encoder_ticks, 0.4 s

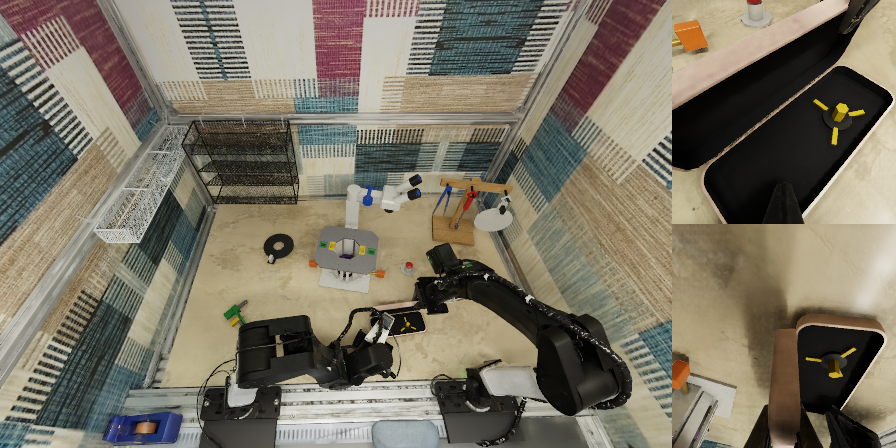R joints 17 77 45 -44 -17 101, 232 -183 79, 12 34 -93, -98 -10 -16, 15. L joints -80 111 38 35 -35 -25, 165 -81 25, 67 -53 -52, -62 -79 0, 0. Camera -112 56 884, 63 -1 -77, -3 -100 -1
2241,2923,2563,1546,1856,3200,15,1135,3314,2481,2442,1645,1768,0

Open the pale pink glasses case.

2216,3081,2708,1409,1822,3175,9,1135,3314,2481,2441,1646,1768,0
